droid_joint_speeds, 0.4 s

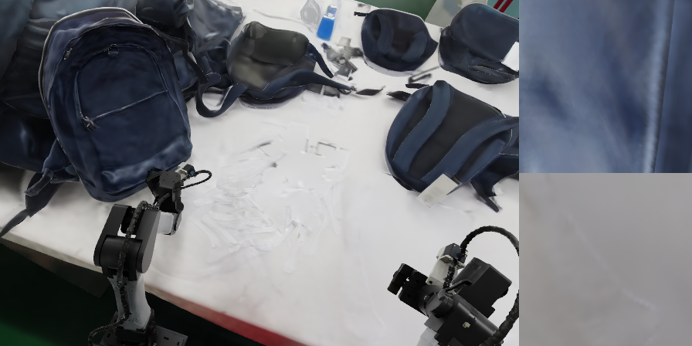R joints -28 77 98 -83 -7 -11, 257 -342 321, 48 -11 -87, -25 -97 -2, 93. L joints 10 114 46 45 -37 72, 445 407 88, 63 71 -31, -15 -28 -95, 19. Camera 2 1 1014, 51 7 -86, 28 -95 9

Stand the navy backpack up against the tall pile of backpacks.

[0.00, 0.00, 0.00, 0.00, 0.00, 0.00, 0.00, 0.00, 0.02, 0.01, 0.00, -0.03, 0.00, 0.87]
